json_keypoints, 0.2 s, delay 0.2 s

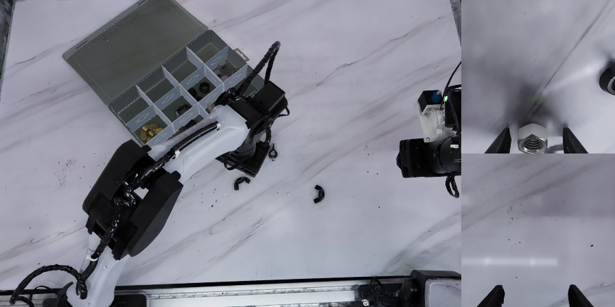R 252 -320 127, 25 0 -97, 2 -100 0, 59. L 298 10 14, -1 -1 -100, -49 -87 1, 49. Camera 12 40 901, 33 -1 -94, -4 -100 0
{"right": {"points": [222.6, -319.8, 242.9, 251.5, -280.0, 126.6, 252.8, -359.0, 126.7]}, "left": {"points": [299.0, 10.7, 133.5, 281.0, -20.3, 13.8, 315.1, 40.2, 13.2]}}

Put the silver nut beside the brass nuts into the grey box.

{"right": {"points": [222.7, -319.8, 243.0, 251.6, -279.6, 126.6, 253.0, -359.3, 126.7]}, "left": {"points": [299.0, 10.7, 134.5, 291.9, -2.4, 14.5, 306.3, 23.1, 14.5]}}
